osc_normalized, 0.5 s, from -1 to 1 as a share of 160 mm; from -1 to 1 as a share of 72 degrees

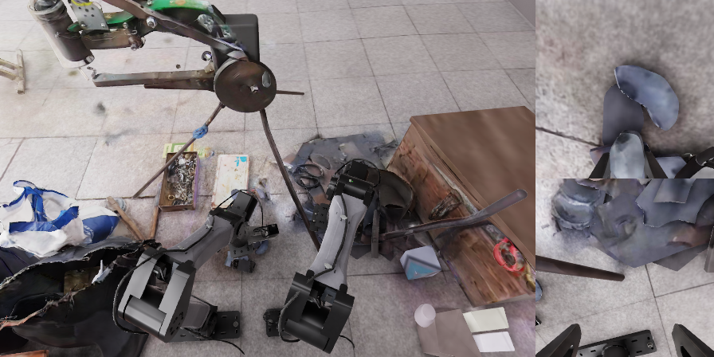R 199 -230 153, 7 -3 -100, -34 -94 1, 81. L 221 20 25, 14 -12 -98, -98 -19 -11, 29. Camera -108 -50 901, 55 -1 -84, -5 -100 -2

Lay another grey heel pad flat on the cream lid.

[0.000, 0.000, 0.000, 0.000, 0.000, 0.000, -0.73, -0.016, 0.010, 0.460, -0.002, -0.003, 0.001, 0.48]
